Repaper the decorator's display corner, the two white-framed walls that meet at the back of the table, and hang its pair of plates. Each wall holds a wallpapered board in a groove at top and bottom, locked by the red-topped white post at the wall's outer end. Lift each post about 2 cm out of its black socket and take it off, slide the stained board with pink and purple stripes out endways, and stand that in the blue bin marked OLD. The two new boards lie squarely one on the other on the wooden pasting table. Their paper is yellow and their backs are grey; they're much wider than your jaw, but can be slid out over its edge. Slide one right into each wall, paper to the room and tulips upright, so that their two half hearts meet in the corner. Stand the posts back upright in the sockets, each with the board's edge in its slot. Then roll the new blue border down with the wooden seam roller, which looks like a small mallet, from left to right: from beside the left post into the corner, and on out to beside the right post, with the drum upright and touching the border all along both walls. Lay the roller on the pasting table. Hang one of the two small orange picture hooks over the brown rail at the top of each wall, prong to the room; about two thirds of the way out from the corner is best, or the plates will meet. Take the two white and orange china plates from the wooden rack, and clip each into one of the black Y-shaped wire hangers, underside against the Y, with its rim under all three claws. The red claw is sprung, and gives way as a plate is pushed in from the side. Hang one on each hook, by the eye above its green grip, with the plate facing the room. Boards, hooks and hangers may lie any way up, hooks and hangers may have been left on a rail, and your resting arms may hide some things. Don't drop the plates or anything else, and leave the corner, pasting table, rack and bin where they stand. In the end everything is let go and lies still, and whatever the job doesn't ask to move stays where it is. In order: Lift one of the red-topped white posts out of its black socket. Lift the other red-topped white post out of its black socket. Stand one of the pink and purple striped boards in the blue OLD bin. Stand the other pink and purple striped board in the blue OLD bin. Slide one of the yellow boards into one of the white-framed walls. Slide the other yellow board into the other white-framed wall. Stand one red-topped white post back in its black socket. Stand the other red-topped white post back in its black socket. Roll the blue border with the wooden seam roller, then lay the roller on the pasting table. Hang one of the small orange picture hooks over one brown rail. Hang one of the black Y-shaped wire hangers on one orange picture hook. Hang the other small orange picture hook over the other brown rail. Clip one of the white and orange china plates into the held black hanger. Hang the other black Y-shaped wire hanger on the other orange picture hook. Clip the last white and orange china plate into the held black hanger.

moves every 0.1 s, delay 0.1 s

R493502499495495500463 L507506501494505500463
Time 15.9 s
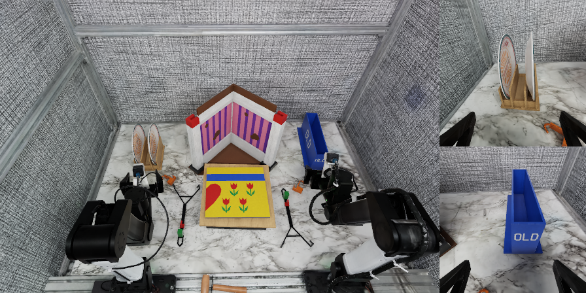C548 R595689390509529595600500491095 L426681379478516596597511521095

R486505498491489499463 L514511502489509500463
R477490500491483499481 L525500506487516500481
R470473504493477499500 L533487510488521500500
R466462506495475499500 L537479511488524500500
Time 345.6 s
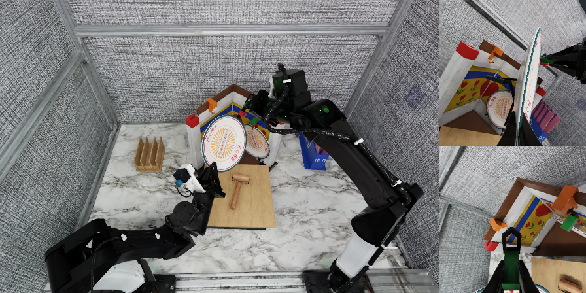C548 R519616396455548575575566502016 L493641360526479594575443467005

R487533497490496495490
R487533495489496495490
R488531493489496494490
R488534489487495493490
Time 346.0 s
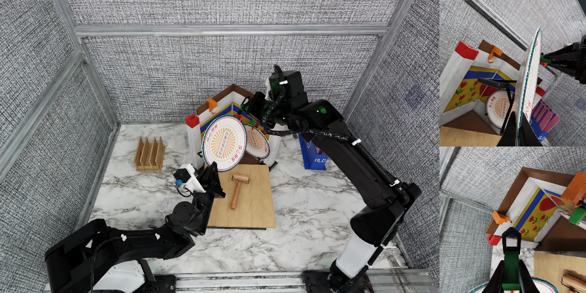C548 R516617394452550572574567503016 L493641360527479594575443466005

R489536487486495492490
R490538488486495492490
R488541485485495491490
R487543484485494491490
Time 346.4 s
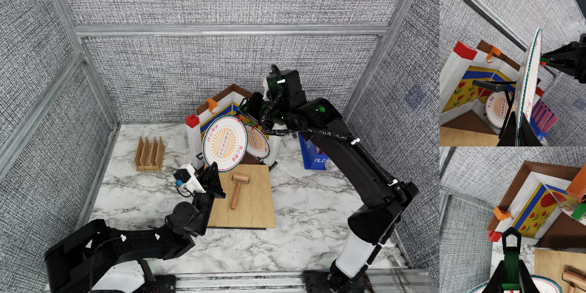C548 R515617392451552570575566503016 L494641359527479594574443465005

R487544483484494491490
R488544483484493491490
R489538483487494492490
R491533483489494493490
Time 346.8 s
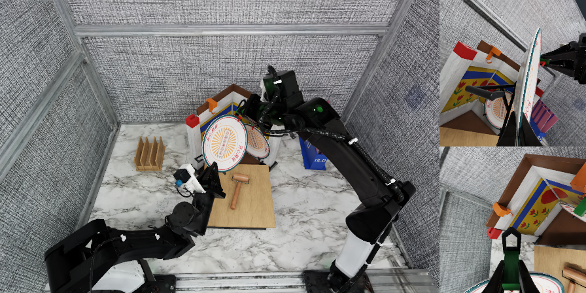C548 R513618391451554569575566503016 L494640359527478594574443465005

R491533484489495493490
R492533484489495493490
R493533485489495493490
R493533485489495493490
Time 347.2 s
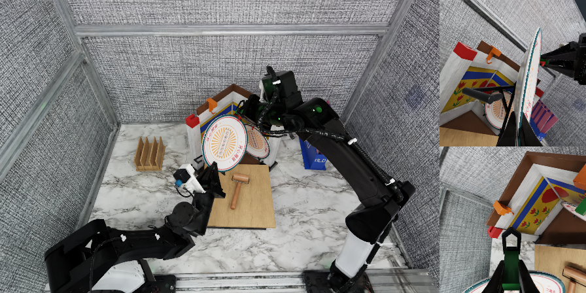C548 R513618391451554568576565503016 L493640359527478594574442465005

R494533485489495493490
R494533485489495493490
R494532486489495493490
R495530486489495494490
R495529486490495494490
R495530486489495494490
R497523489492496496490
R499517492494497499490
R502512496496499501490
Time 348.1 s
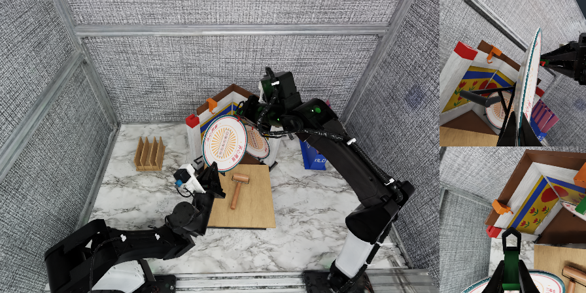C548 R512619391451554568576565503016 L493641359527479594574443466005

R506505499498500504490
R510499501499502505490 L501498499
R514495504501503506490 L501498499
R517493506501504505490 L500498499
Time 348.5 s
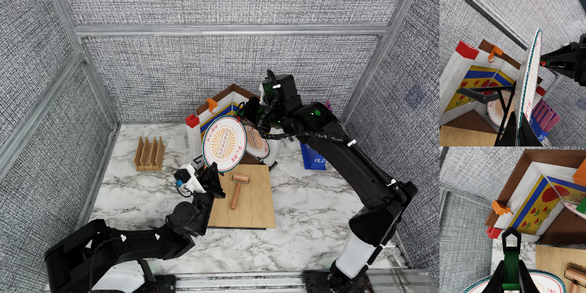C548 R513620391450552569574568502016 L493641360527480594575443466005

R521493509502505503490 L500498499
R521496513500504498490
R520502516499503494490
R520500518499503492490
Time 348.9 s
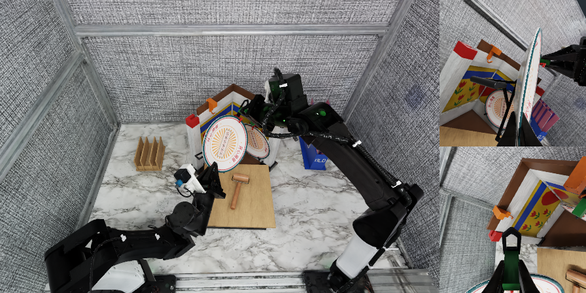C548 R516617392449550570571570502016 L494641359528479594574443465005

R519501520499502491490
R520496521501504492490 L500504501
R522488522504505494490 L501505501
R517491516504505496490 L501506501499499503497
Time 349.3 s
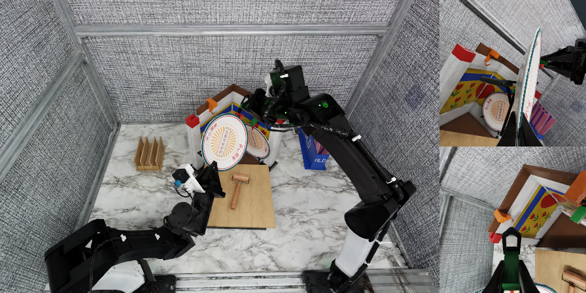C548 R516615394450552569574567503016 L493639359527476593573441464005

R514496513504504497490 L501508501498499503497
R511501511503504497490 L501510501498499504497
R510503511503504497490 L501510501498499504497
R510503509502504497490 L501509501498499504497
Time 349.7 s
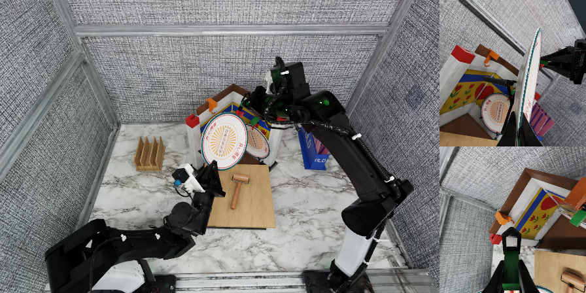C548 R517614395450552569575567503016 L493638359527476593572441464005

R510503507502504497490 L501507501498500504497
R511500507503504498490 L500505500
R511499507503504498490 L500504500
R511495506503504498490 L499502500
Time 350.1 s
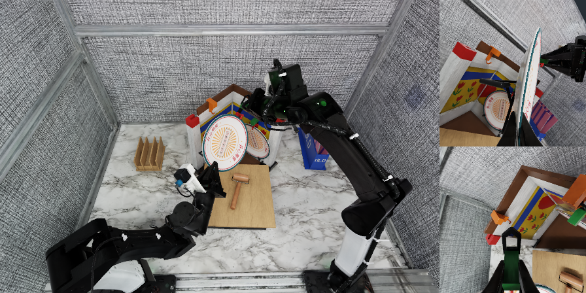C548 R516617395451554569576566502016 L494640360527478594574443465005

R512491506504504499490 L498499499
R512490505504504499490 L498498499
R512491506504504499490 L499498499
R511491505504503499490
